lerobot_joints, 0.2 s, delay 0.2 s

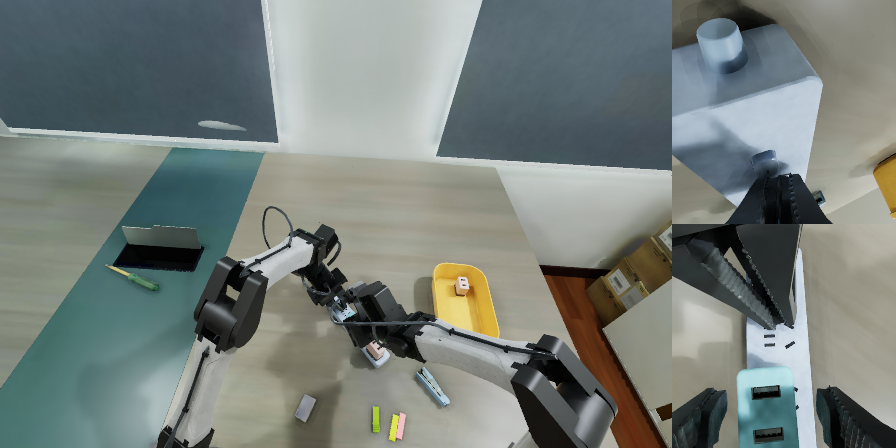R joints 46 99 57 -9 5 5, 316 -9 72, 50 39 -77, 61 -79 0, 44. L joints -26 132 105 -59 34 -59, 368 28 42, -20 -53 -82, 57 -75 34, 0. Camera -80 39 838, 69 2 -73, 7 -100 3
{"right_j1.pos": 45.6, "right_j2.pos": 98.6, "right_j3.pos": 57.0, "right_j4.pos": -8.8, "right_j5.pos": 5.1, "right_j6.pos": 5.5, "right_grip.pos": 54, "left_j1.pos": -25.5, "left_j2.pos": 131.6, "left_j3.pos": 104.7, "left_j4.pos": -59.1, "left_j5.pos": 34.4, "left_j6.pos": -59.0, "left_grip.pos": 0}

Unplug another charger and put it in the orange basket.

{"right_j1.pos": 44.9, "right_j2.pos": 100.6, "right_j3.pos": 55.2, "right_j4.pos": -5.2, "right_j5.pos": 2.9, "right_j6.pos": 3.2, "right_grip.pos": 55, "left_j1.pos": -25.6, "left_j2.pos": 133.5, "left_j3.pos": 103.8, "left_j4.pos": -60.2, "left_j5.pos": 29.8, "left_j6.pos": -59.1, "left_grip.pos": 0}
